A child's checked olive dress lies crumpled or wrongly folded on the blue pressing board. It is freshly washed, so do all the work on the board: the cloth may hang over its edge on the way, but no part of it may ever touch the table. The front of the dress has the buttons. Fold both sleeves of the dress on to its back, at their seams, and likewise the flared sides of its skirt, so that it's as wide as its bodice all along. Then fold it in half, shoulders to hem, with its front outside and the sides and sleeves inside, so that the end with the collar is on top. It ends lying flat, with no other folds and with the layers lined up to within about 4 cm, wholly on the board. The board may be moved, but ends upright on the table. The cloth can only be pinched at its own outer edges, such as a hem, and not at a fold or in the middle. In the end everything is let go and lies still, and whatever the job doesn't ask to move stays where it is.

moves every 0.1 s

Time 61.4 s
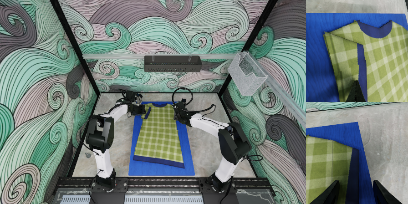C549 R552697388512571569599499483053 L488698392558575532581450469000

R500508498
R500508498
R500507497500501501460
R500506497500501500460
R500506497500501500465
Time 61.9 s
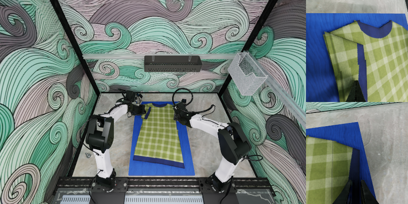C549 R552697388512570570599500483015 L488698392558575532581450469000

R500507497500501500486
R500507497500501500490
R500506497499501500490
R500504498499501500490
R501504498
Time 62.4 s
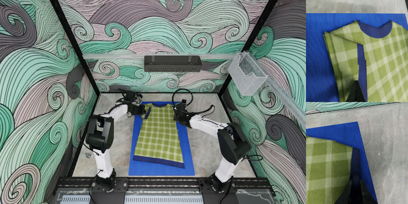C549 R552698388512569571598501482011 L488698392558575532581450469000

R501504498
R501504498
R501504498
R501504498
R501504498
R501504498
R500504498
R501504498
R501504498
R501504498
R500504498
R500503498
R501503498
R500500498498500492490
R500497498498500484490
R500493498498500478490
